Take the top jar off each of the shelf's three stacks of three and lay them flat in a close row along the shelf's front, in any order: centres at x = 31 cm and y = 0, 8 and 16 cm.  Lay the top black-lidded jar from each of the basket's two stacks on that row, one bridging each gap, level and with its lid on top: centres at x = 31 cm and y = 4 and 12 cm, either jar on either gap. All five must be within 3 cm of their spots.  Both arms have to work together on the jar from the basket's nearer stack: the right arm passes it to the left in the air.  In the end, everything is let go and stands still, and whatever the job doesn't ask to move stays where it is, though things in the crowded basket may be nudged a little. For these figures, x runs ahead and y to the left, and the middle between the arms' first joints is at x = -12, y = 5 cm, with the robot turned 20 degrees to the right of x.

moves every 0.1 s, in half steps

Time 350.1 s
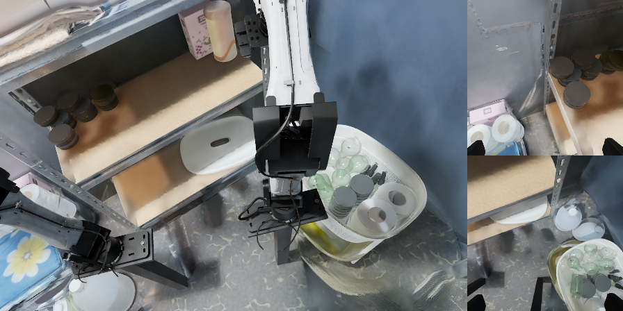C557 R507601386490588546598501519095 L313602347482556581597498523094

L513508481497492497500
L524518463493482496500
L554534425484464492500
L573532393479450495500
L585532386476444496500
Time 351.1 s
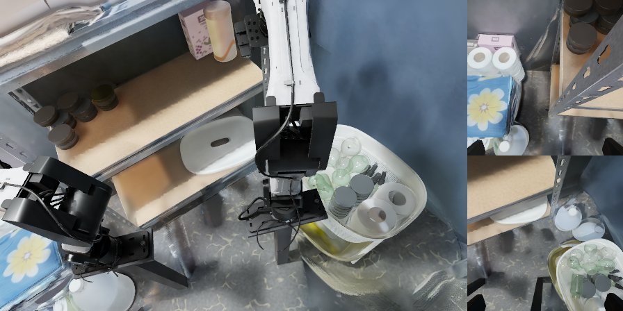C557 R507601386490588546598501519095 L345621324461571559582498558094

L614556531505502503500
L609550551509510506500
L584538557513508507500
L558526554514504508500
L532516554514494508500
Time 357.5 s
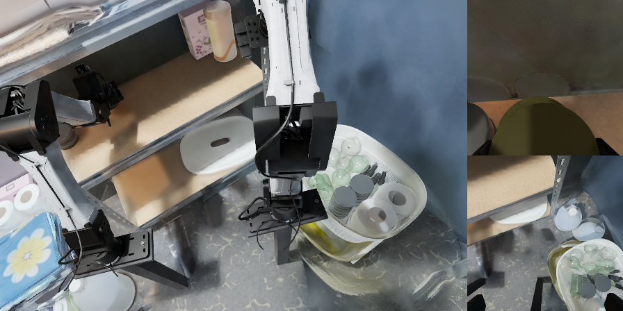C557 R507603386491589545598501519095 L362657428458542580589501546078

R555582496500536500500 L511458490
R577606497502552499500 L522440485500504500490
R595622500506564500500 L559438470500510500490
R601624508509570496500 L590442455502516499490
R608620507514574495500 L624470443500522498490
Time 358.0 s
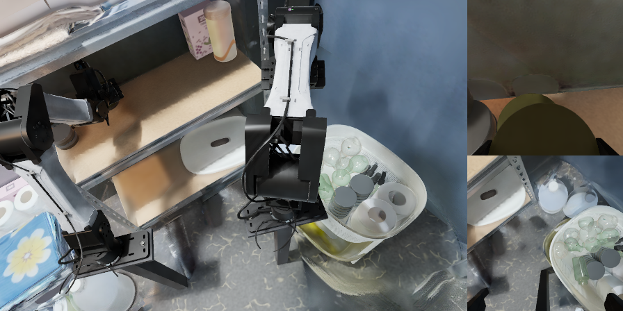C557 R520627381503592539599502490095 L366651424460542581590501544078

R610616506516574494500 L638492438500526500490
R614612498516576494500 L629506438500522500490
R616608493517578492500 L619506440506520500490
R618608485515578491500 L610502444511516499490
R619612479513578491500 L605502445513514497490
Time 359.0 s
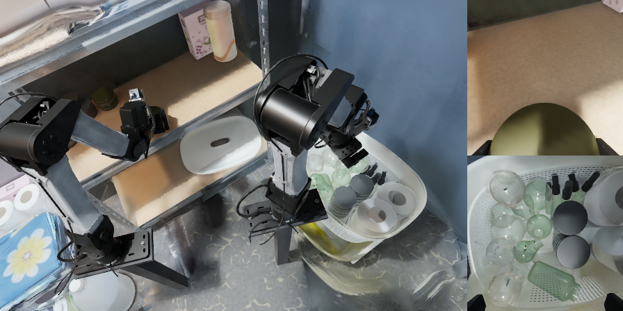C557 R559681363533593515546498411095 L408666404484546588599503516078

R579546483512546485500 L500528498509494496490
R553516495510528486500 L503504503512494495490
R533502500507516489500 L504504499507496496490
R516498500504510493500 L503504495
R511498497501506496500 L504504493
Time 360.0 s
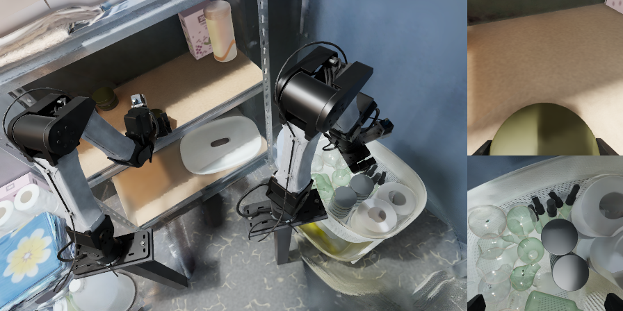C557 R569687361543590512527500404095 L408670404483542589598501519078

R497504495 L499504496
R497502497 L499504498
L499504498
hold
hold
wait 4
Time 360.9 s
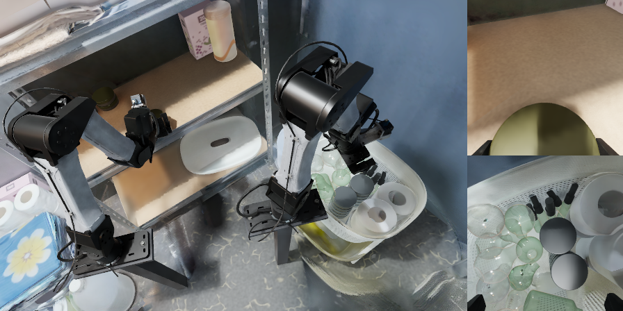C557 R569687360542590512527500404095 L408670404482542589598500519078

L500502498498500501514
L500502498498500501509
L500502498498500500508
hold
L501496502
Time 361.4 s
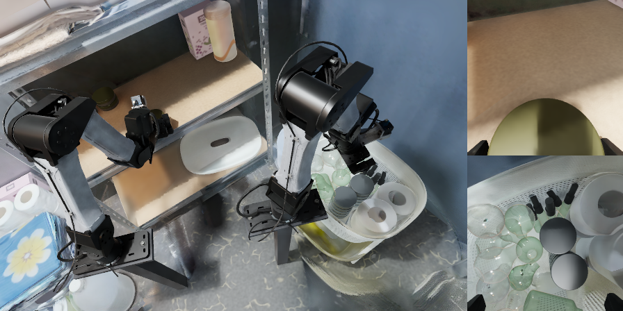C557 R569687360542590512527500404095 L408671403482543589598501519087

L501496502
L501494502
L501494502
L501494502
L502482500
L502470499
R509510498 L495442497504496501500
R515518498 L489416495504494501500
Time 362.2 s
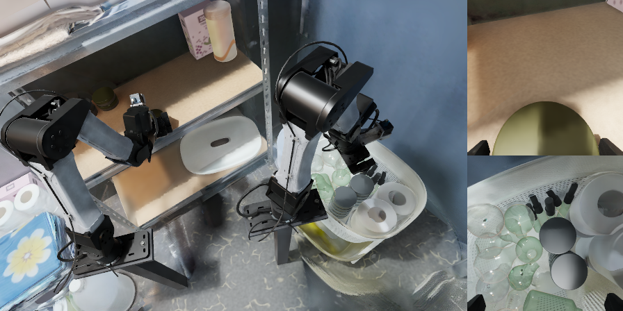C557 R569687360542590512527500404095 L408668403482544588598501519087

R534542494500504500500 L446408501506474501507
R549562496500504500500 L410416506505458503507
R564574500502504499500 L368430516505438505505
R579570512508502494500 L338436520505424505500
R579566522511500490500 L328444520504420507500
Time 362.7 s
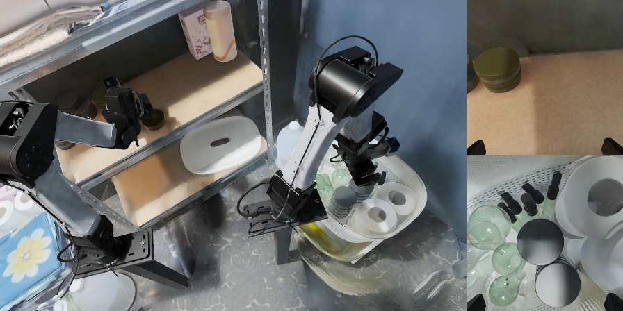C557 R576702355539592504519497402095 L390650407456537582588500547094

R570564524511498490500 L332452519506420508500
R550558523509494490500 L338480518504422509500
R538552522508494492500 L345504516499424510500
R527538522508494492500 L354516514499430510500
R526528521508494494500 L360512514501432511500
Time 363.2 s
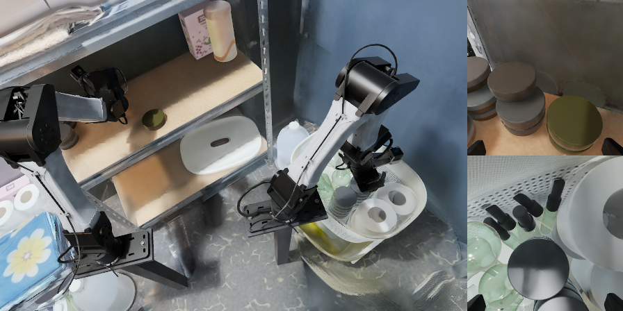C557 R582713355541591505518498402095 L361647414422531555558501582094

R522514520508494494500 L380508510502446509500
R516508517505494495500 L399508509502458507500
R511506513505494497500 L428508500499474506500
R507508512502496499500 L451508500499484504500
R508508510 L471506499498492501500
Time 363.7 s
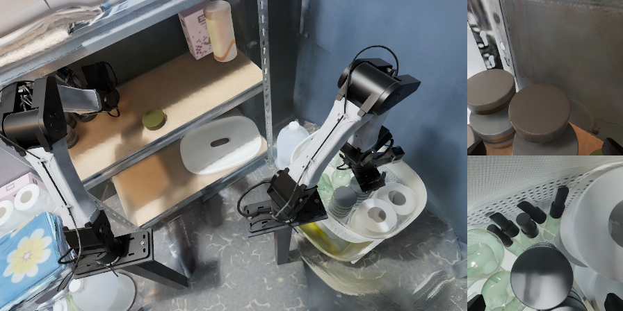C557 R584714356543590507518499402095 L346648416412527538540501592094

R506508510 L482502499498494501500
R504506507 L485500500
R502504507 L485502500
R501502504 L486504498
L486504498
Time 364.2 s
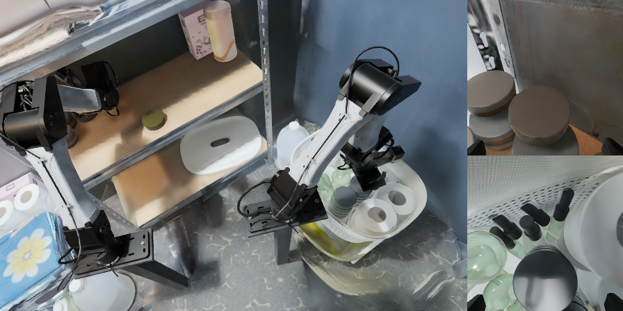C557 R584715357543590508519499402095 L345648417412527538540501592094

L488504497
L490504498
L494502499
hold
hold
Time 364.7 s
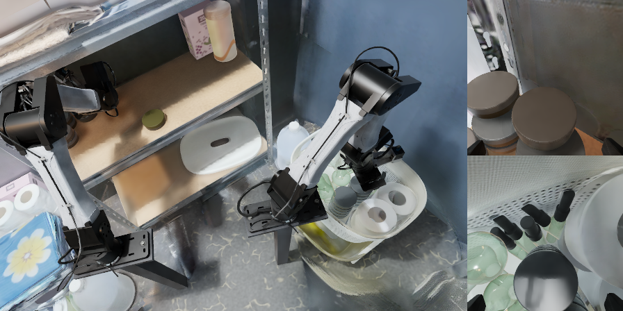C557 R584715357543590508520500402095 L343648416411527536538502593094

hold
R498510500 L497504503
R498520500 L490508506
R498542500 L481518510500496500500
R500556500 L470524513
R503556503 L469524517502496500500
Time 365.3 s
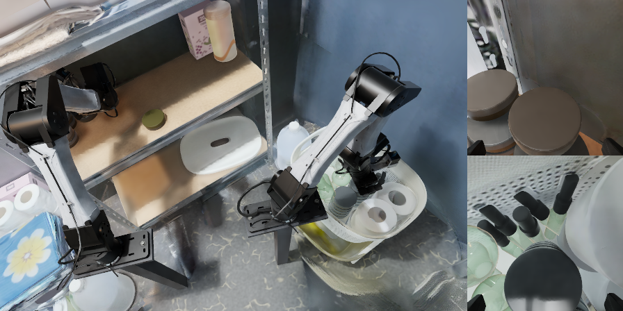C557 R583721357541591507520499402095 L341651417410528534536503593094

R507548504 L469520515
R513538507506500493500 L475512516
R514534508506500493500 L477506517
R511526505503500495500 L481504518
R507518504 L477510517
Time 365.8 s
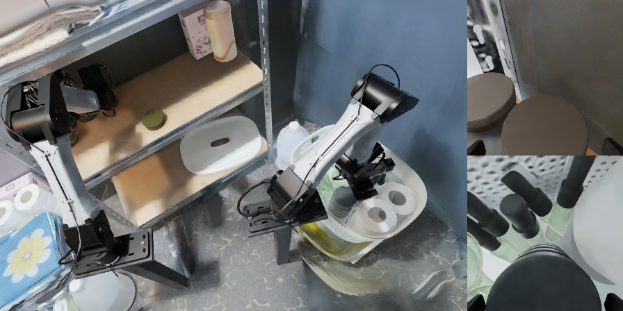C557 R583732357542591508520499402095 L336653419409526532534502594094

R500500500500500500500 L500500500500500500500
R500500500 L500500500
L508502494
L508502494
L508502494
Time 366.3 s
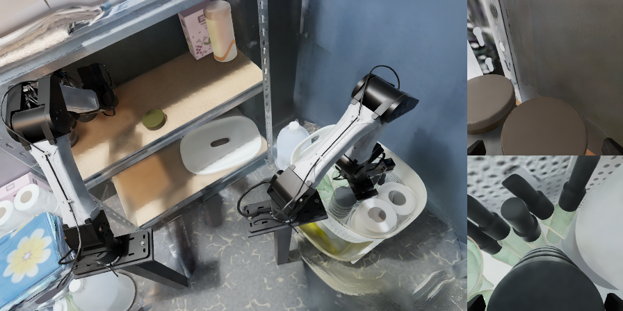C557 R584732357542590508520500402095 L336653420409526532533502594094

R497500497 L507500496
L507500496
L507500496
L507500496
L507500496
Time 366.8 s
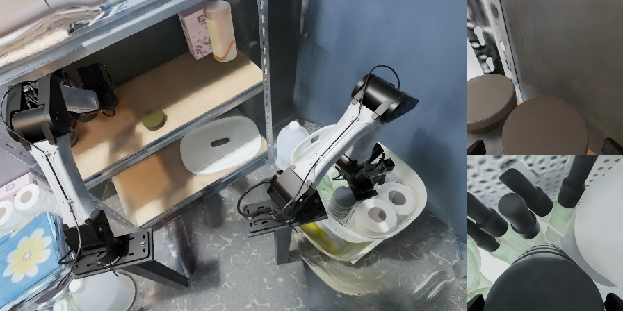C557 R583732357541591508520499402095 L336653419409526531533502594094

L505500495
R502496500 L503498497
R501496502 L500494498
R501496502 L500492500
R501496502 L500492502
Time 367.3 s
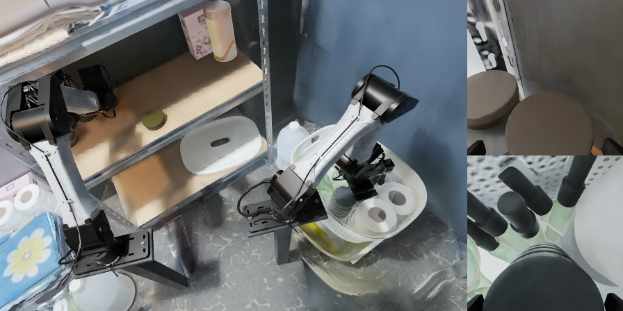C557 R583732357541591507520499402095 L336654418409527531533503594094

R502496500 L500490502
R502496500 L500490502
R502496500 L499492504
R501496502 L497492503
R502498500 L492494506500502498500
L488496507501504496500
L487498511499506496500
L484500512500506494500
L483502510499506496500
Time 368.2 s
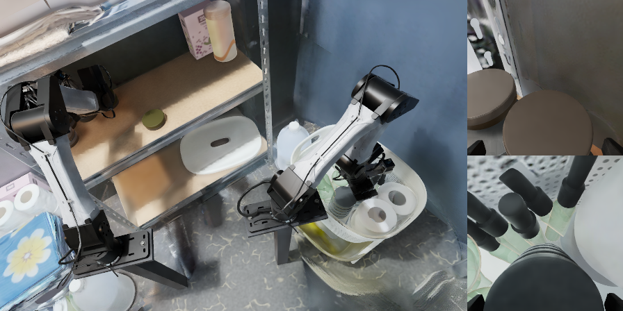C557 R583732357541591508520499402095 L336655419410529532535503594094

L485504511
L487504509
L487508509
L486508507
L486508507
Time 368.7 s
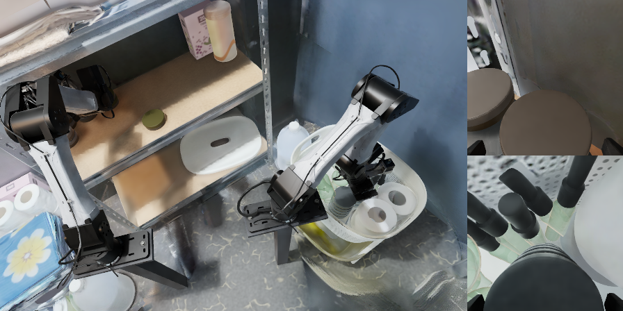C557 R583732357541591507520499402095 L336655419411530534536503593094

L486508507
L486508507
L486508507
L486508507
L486508505
L487510503
L500500500500500500500
hold
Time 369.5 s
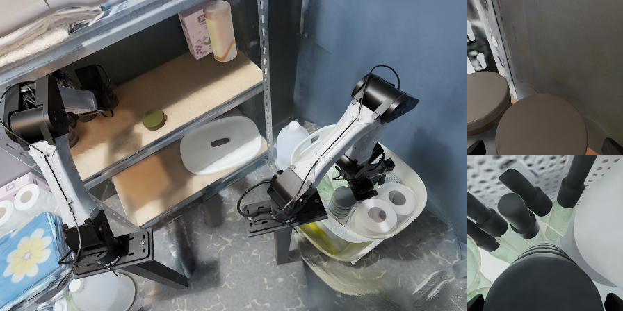C557 R583732357541591508520499402095 L336654420411529535537501593094

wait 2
L498502500500502500500
hold
L498502500500508500500
L497504497498512501500
L495506495498516501500
L497502495498518501500
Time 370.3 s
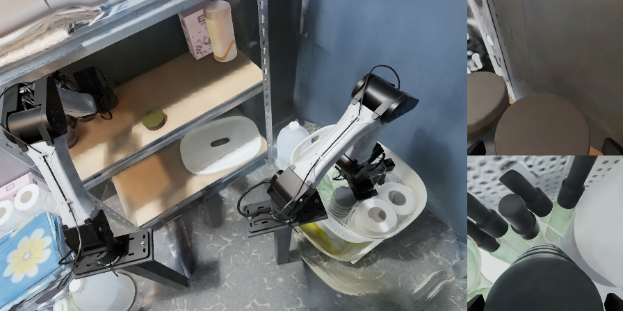C557 R583732357541591508520499402095 L335655420413530539541502591094

L498500500500520502500
L500500500500500500500
L500500500500500500500
L501494502
L504498501
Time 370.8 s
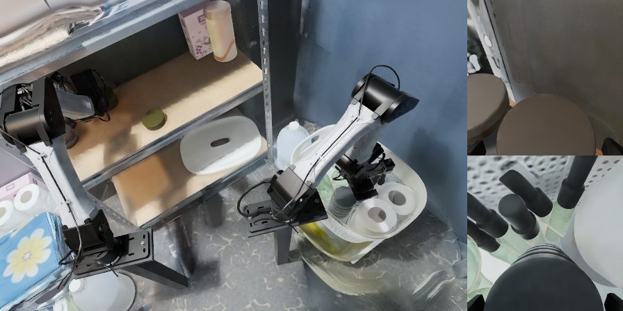C557 R583732357541591508520499402095 L334656420414530541544502590094

L506502501
L506502501
L508500502
R500500502500500500460 L506502501500498500460
R500500500500500500460 L506502501500500500460
R500500500500500500460 L506502501500500500460
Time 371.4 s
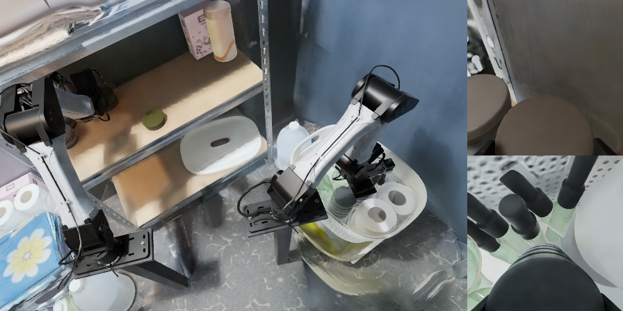C557 R583732357541591508520499402078 L334655419413530540543502590076

R500500500500500500460 L504502501500500500460
R500500500500500500460 L502504500500500500460
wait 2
R503492503
R507484504
R510458509 L504496501
R510434511 L504490499
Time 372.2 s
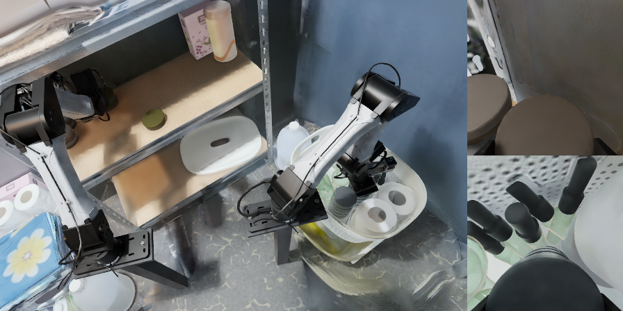C557 R585728358542590508520500402078 L334655419413530540542502591076

R499394510 L508474500
R485368509 L513456499
R460358510497494505490 L529444493500512500490
R440362518494488507490 L545432487502524500490
R400394528491472510490 L566436478504548501490
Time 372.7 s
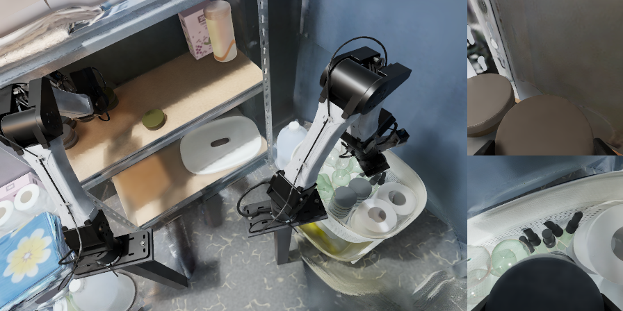C557 R585701363547587514524503403078 L336653418414531541544504590076

R370420533488458513490 L579446475506566501490
R345444541486444513490 L588456477508580502490
R337452549487434511490 L595456485512586501490
R337450555487428509490 L600454489514588502490
R341448556490426508490 L601452485518588503490
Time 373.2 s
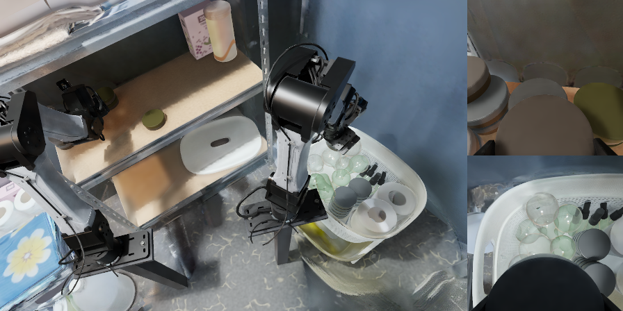C557 R556682377536588531563502422078 L354653408443537573579503561076

R341450550490428506490 L603460477517582504490
R340454543488430505490 L607470468517578504490
R339454539489432503490 L615482462517574504490
R344450538491434502490 L617488454519570505490
R344446536496436501490 L616494449519564505490
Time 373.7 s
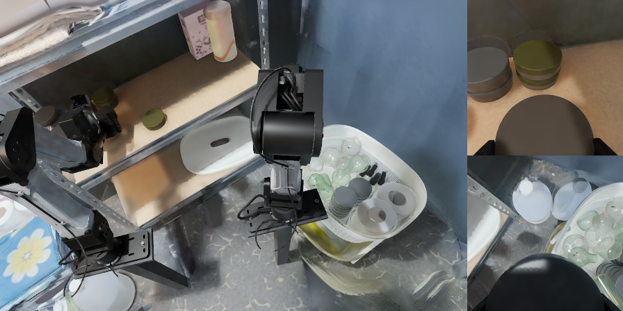C557 R523671388516589543592501462078 L372659397477539589597499525076

R343446532498438501490 L617494446521562505490
R339450525498440501490 L602496458523560506490
R336452520498442500490 L590500472526560505490
R333454515500444500490 L568508491524554504490
R332458510500446500490 L556512498521550505490
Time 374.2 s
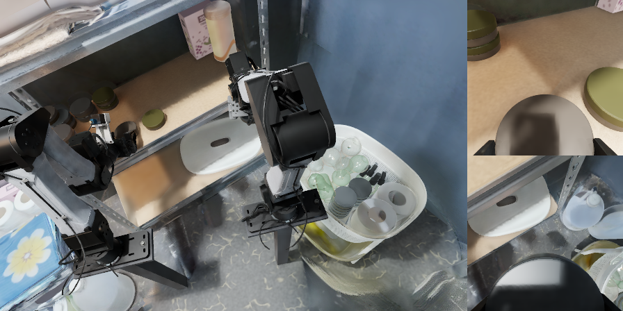C557 R489661394496588548600502505078 L386667389505536593600496496076

R333466507498446500490 L542500505521536505490
R331468506499446498490 L540504504514528503490
R331466508500446498490 L535506501508520502490
R329464507502446499490 L530508497502516500490
R335466507502446499490 L526508494500514500490
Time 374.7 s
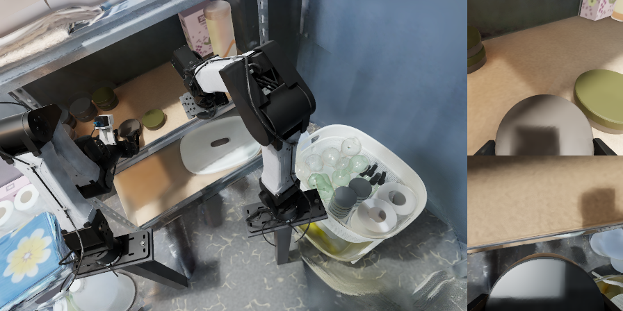C557 R457654396480587545592501538078 L388668391512529595599499488076

R340468504500446498490 L525508492498512500490
R373478502499456498490 L523508490498512500490
R403486498499466498490 L523508490498512500490
R450498493497480497490 L523508490498512500490
R475504494497488497490 L523508490496512499490
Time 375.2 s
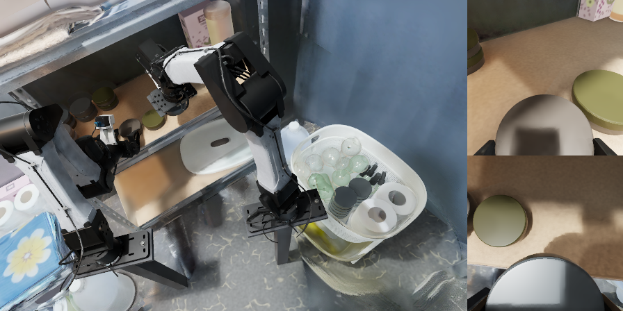C557 R433649397468586540579501561078 L389668391513528595599500487076

R489506495497494497490 L521508489496510499490
R488504499 L517508490496508499490
R488504499 L511508490496506499490
R487504501 L506506493
R490502499 L503506495
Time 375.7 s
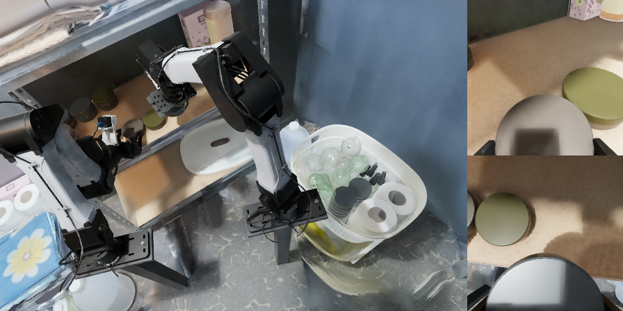C557 R432649397468587539578500562078 L391668391517528595598500482076

R492500498 L501506496
R494500499 L501506496
L501506496
L501506496
L499506498
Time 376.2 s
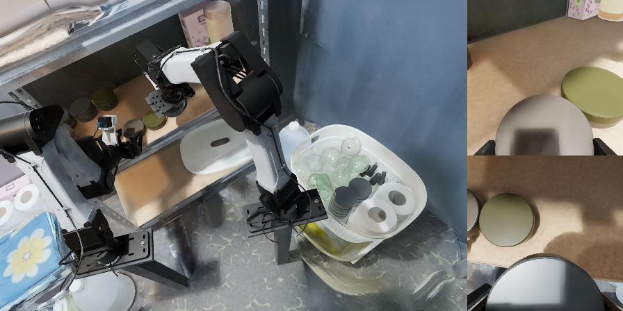C557 R432649396468587538578501563078 L392668390517528594598500482076

L499506498
L499506498
L499506498
L499506498499498498514
L499506498499498498511
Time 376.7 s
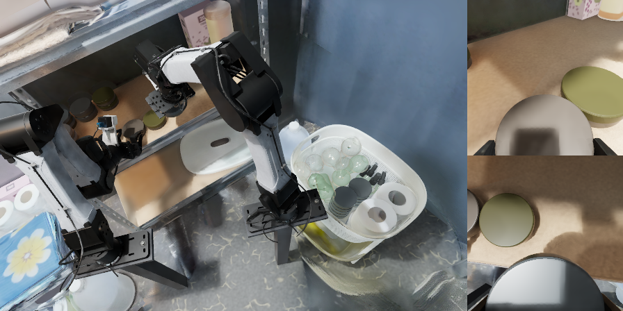C557 R432649396468587538578501563078 L392668390518528594598500482076

L499506498499498498510
L493486511508496502500
L493482513510496502500
L493482513508496502500
L493484513508496502500
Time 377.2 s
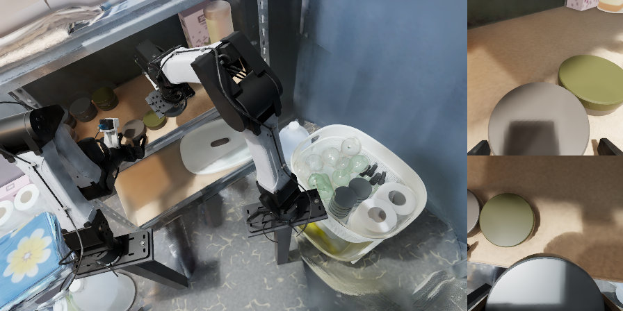C557 R432649396468587538578501563078 L392671389518532593598497482087

L493484511508498502500
L494472507507498504500
L495462503507500504500
L490436498505496503500
L487416493505492503500
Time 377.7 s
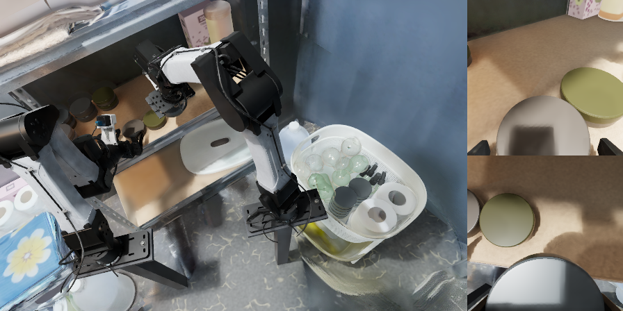C557 R432649396468587538578501563078 L392664390517529594598498483087

L467420493500474502508
L448444493490458499508
L427476496481438495505
L413484500479424495500
R487502501500496500490 L397480507481416495500
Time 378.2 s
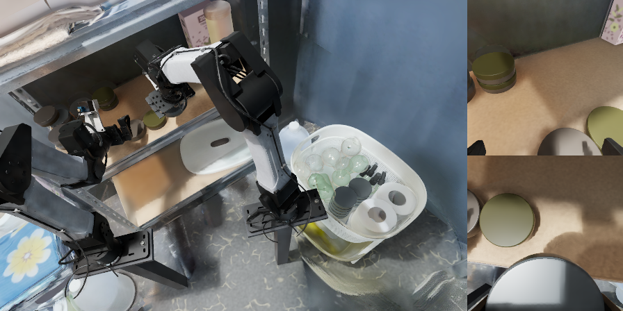C557 R431649397468587538578501563078 L383651391491530595599498510094

R473506501500494500490 L387474506482412497500
R439510503499486498490 L371476502484412498500
R415514503499480498490 L364478498486414498500
R396518502499476498490 L354488497488420499500
R395522498497474495490 L346500497488426499500
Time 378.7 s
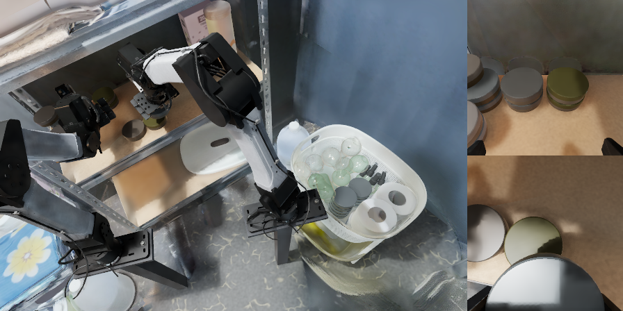C557 R416652398465587535571500570078 L362645397449535578583498555094

R402528497495474495490 L334508496488430499500
R408530497494474492490 L335506499490436498500
R437544496492480490490 L357498502494452500500
R460554496492484490490 L376496501496464501500
R488558491492490490490 L412498496496478501500
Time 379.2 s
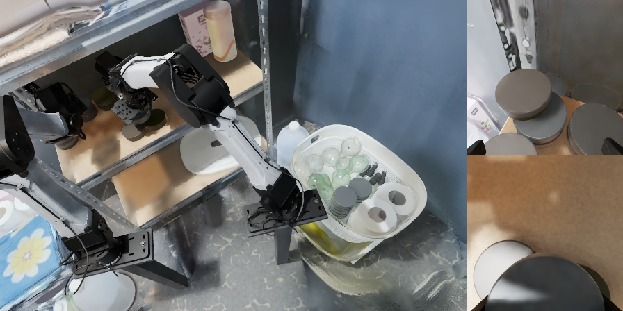C557 R399659400463588529562500578078 L334647400427539556561500579094

R498552493494494492490 L439498497496486501500
R500534494495496495490 L466496495498494501500
R499522496 L481494495
R499512496 L487494495
R497508497 L489492495
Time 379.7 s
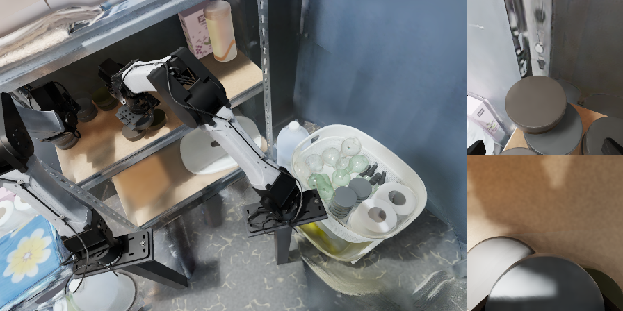C557 R400664399466590527562500579078 L329647400425539553558500582094

R497506497 L489492495
R497506497 L489492495
R497506497 L490492498
R497506497 L492494498
R499506498 L498494501
R499502498 L500494502
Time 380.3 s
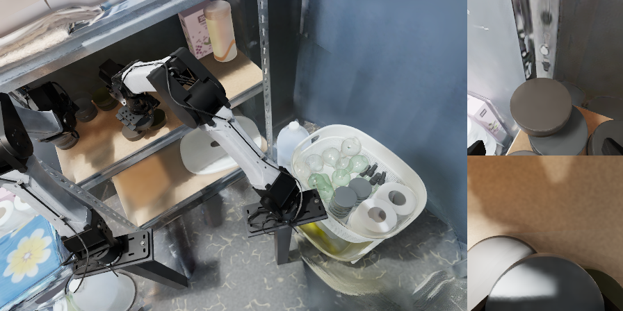C557 R400665399466590526561500579078 L328647399424539552557500582094

L500496500
hold
hold
hold
hold
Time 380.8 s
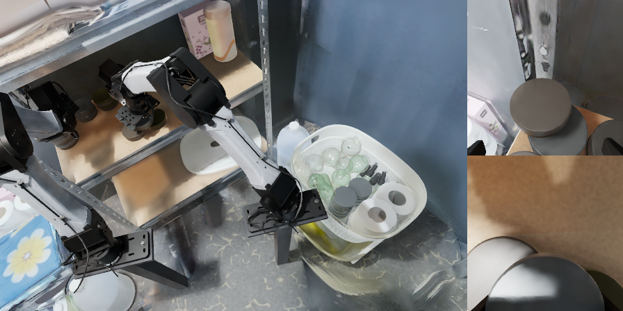C557 R399665399465590526560500580078 L328647399424539552557501582094

R502502500500500500514
R502502500500500500510
R502502499500500500509
R502502499
R505504497
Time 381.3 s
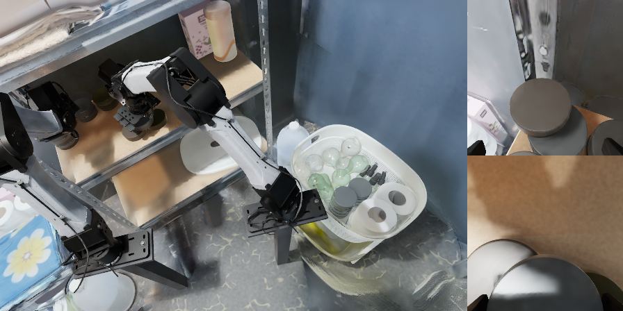C557 R399665399465590526560500580088 L328647399424539552557501582094

R505504497
R505504497
hold
R507486496
R510474492501500502500
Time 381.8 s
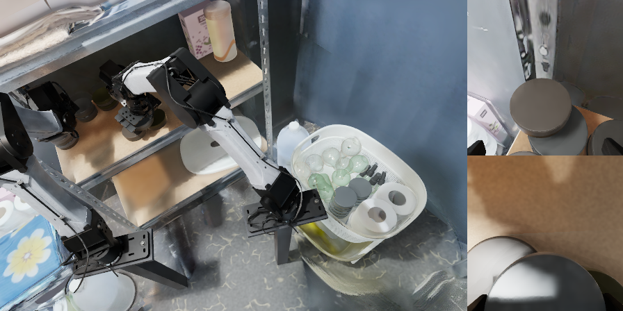C557 R400666398466590525560500580088 L328647399424539552557501582094

R528450487503502505500
R542420482506502508500
R577404483505510505500
R606404490503516505500
R643424491497524497500
